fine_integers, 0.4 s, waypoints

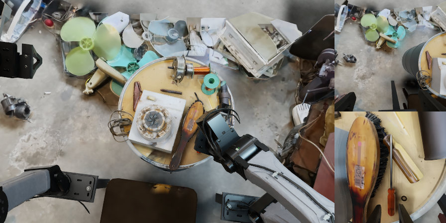R 186 -121 49, 26 21 -94, -12 -96 -24, 26. L 273 344 304, 45 -1 -89, 0 -100 2, 92. Camera 53 -21 822, 26 3 -97, 12 -99 0
18629,-12113,4901,-28818,2160,-3558,2611,27327,34410,30420,30411,43,7258,9200

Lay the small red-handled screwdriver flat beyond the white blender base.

18585,-12245,4674,-28938,2218,-3584,2596,27325,34409,30421,30410,43,7258,9200
